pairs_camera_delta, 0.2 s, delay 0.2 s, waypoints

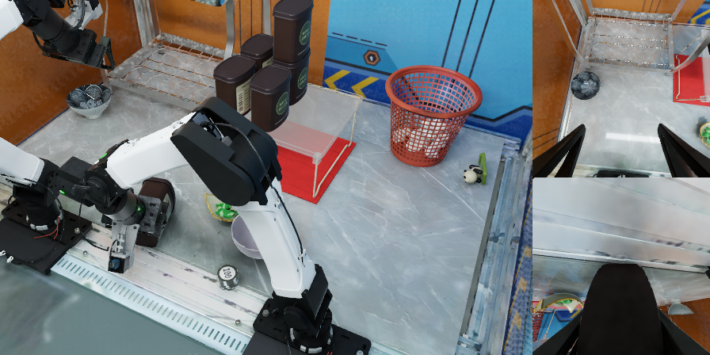R -243 87 1011, 7 27 96, -98 -17 12, 67. L -379 -254 1084, 22 23 95, 93 26 -27, 94. Camera 807, 0 -73 -68

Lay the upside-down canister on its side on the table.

R: position x=+3 y=+2 z=+0 rotation rx=-0.1 ry=+0.3 rz=-0.8 grip=+24 | L: position x=+2 y=+5 z=-3 rotation rx=+0.0 ry=-0.1 rz=-0.1 grip=+1
